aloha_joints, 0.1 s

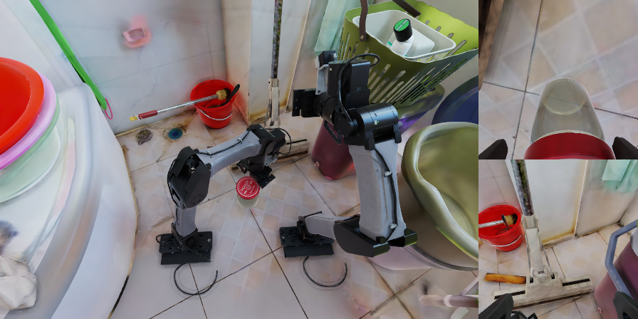R joints 13 68 110 -71 10 5, 277 -196 463, 87 2 -49, 3 -100 0, 92. L joints -54 107 93 -78 1 -4, 200 -43 133, -3 4 -100, -76 -65 0, 92. Camera -180 21 862, 54 -1 -84, -5 -100 -2
[-0.944, 1.867, 1.618, -1.361, 0.017, -0.073, 1.00, 0.221, 1.186, 1.916, -1.235, 0.179, 0.087, 1.00]

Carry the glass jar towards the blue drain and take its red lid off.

[-0.959, 1.832, 1.555, -1.300, 0.021, -0.088, 1.00, 0.221, 1.186, 1.916, -1.235, 0.179, 0.087, 1.00]
